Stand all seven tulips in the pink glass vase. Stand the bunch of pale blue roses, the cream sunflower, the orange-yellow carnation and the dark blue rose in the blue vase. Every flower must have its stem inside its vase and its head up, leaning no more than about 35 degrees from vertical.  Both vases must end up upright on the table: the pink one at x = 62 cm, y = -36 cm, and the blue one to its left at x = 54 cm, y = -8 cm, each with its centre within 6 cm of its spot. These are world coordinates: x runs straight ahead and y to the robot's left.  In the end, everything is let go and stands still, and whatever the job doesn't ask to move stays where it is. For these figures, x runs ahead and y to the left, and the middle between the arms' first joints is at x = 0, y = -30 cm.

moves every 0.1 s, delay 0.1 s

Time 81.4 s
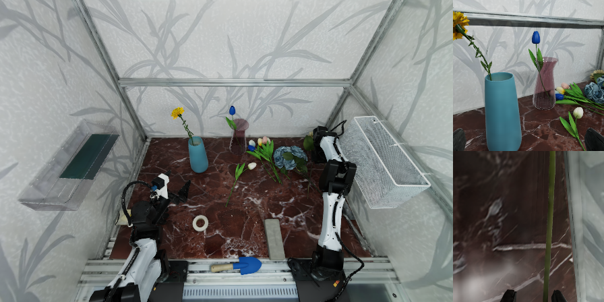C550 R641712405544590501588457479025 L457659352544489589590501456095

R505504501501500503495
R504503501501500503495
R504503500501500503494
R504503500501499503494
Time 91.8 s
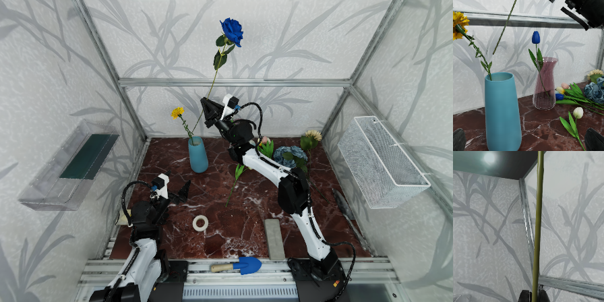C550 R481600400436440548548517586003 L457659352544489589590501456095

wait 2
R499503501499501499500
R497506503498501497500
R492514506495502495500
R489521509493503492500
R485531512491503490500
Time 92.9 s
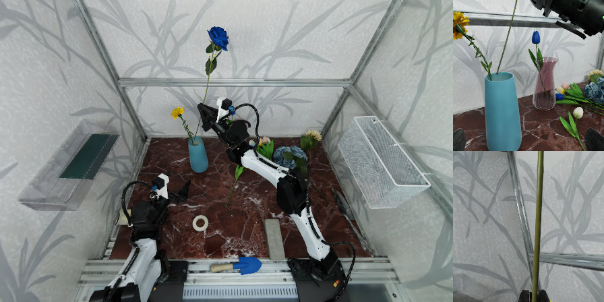C550 R476611404431453555551522583003 L457659352544489589590501456095

R488541510494499492500
R488546510493498491500
R488548509494497491500
R489545508494497492500
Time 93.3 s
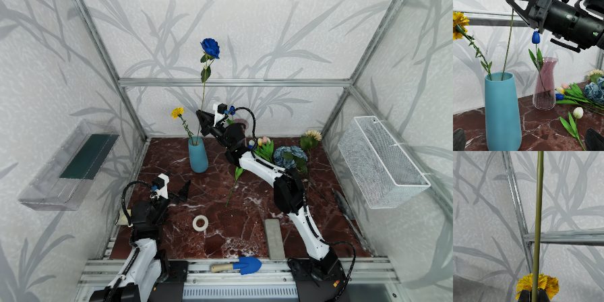C550 R473622407428463558553524581003 L457659352544489589590501456095

R490548506495497492500
R491551505495497492500
R492547503496497493500
R494542501497497495500
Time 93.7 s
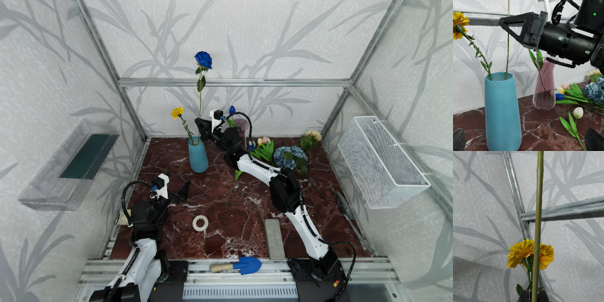C550 R469638410424473559553527581003 L457659352544489589590501456095

R495535498498497496500
R497528496499497497500
R498520496
R498514495
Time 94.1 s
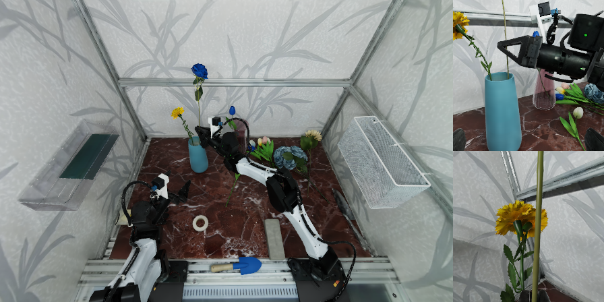C550 R468648410422479559553528580003 L457659352544489589590501456095

R499510495502498500500
R499510495
R498509495
R498509495503498500500
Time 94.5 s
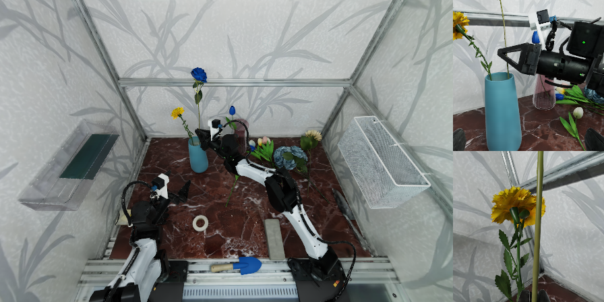C550 R468651410421481559553528580003 L457659352544489589590501456095

R498511494502498500500
R498510494
R498506494503498500523
R498502494503498501524
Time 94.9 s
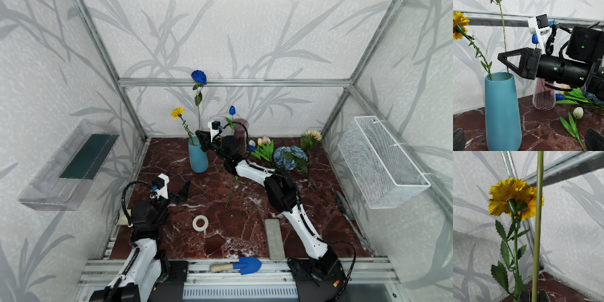C550 R468654410421482559553529580007 L457659352544489589590501456095

R498501494503498501514
R498502494503498501500
R498502494503498500500
R498503495
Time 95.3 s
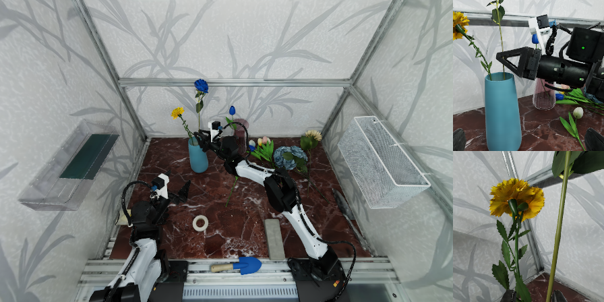C550 R468654410421481558552528580026 L457659352544489589590501456095

R498502496
R499501498
hold
hold
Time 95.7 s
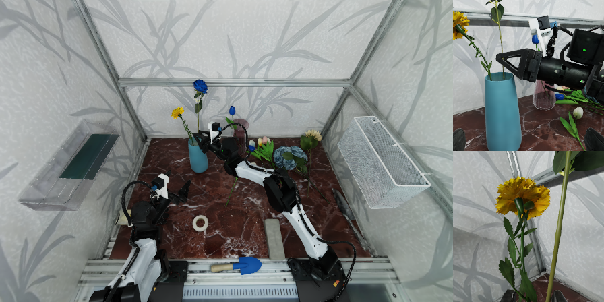C550 R467654408420479557551526582026 L457659352544489589590501456095

hold
hold
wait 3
R505501498
R509500494
